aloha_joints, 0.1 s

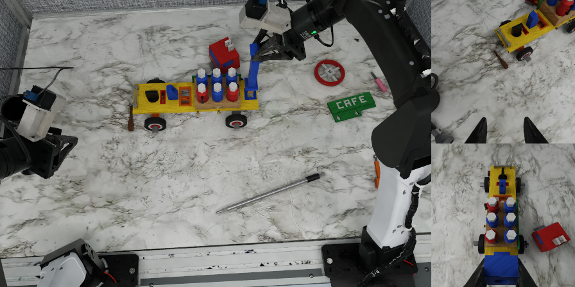R joints 15 120 124 -77 -43 -68, 404 -74 235, 1 71 -70, 100 0 1, 28. L joints 25 56 56 -62 33 46, 239 312 212, 58 -34 -74, -51 -86 0, 37. Camera -24 27 790, 38 -1 -93, -5 -100 -1
[0.428, 0.984, 0.984, -1.080, 0.574, 0.808, 0.41, 0.263, 2.095, 2.164, -1.350, -0.758, -1.192, 0.31]

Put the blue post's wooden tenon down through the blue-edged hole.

[0.429, 0.984, 0.983, -1.080, 0.573, 0.808, 0.42, 0.262, 2.080, 2.110, -1.312, -0.755, -1.183, 0.00]
